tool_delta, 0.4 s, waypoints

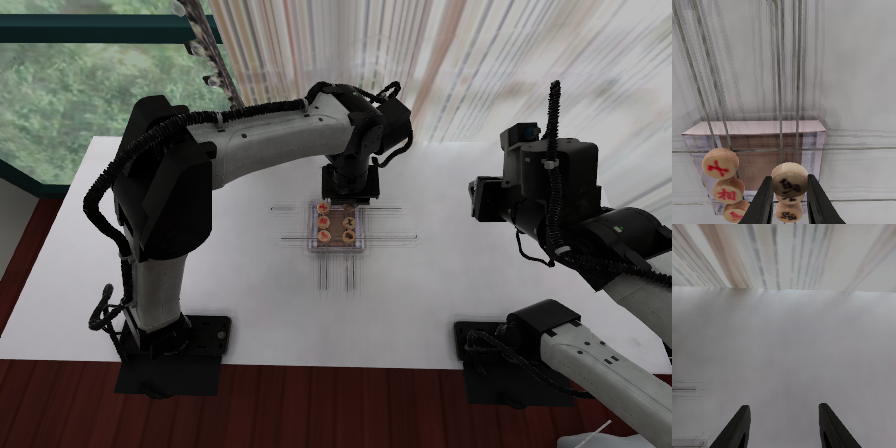R 264 478 283, -2 70 71, 100 1 2, 48. L 20 557 294, 0 100 0, 100 0 0, 24. Camera 614, -1 91 41, 100 1 0

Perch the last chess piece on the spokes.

R500500500499500500501 L502501507500499500494
